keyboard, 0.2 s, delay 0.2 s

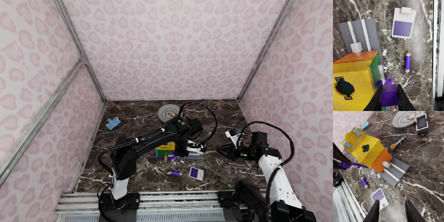R 284 712 350, -72 55 42, 68 45 58, 34. L 81 719 330, 11 99 -2, -14 -1 -99, 23. Camera 874, 0 75 66, 100 0 0

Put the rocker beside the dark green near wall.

L> d6 w2 x23
